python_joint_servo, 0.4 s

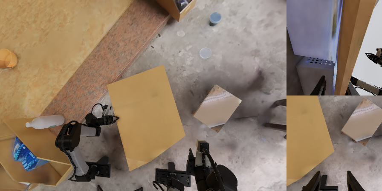R joints -25 72 83 -78 -10 -23, 249 -337 419, 43 0 -90, 0 -100 0, 43. L joints 6 152 46 76 83 -65, 341 124 107, 22 -97 -6, 9 -5 99, 31. Camera 450 -202 1021, 6 16 -99, 2 -99 -16
right.servo_j([-0.430, 1.253, 1.445, -1.357, -0.178, -0.397])
right.gripper.move(0.043)
left.servo_j([0.111, 2.654, 0.799, 1.331, 1.441, -1.133])
left.gripper.move(0.031)

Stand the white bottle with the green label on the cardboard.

left.servo_j([0.269, 2.633, 0.693, 1.401, 1.422, -1.068])
left.gripper.move(0.046)
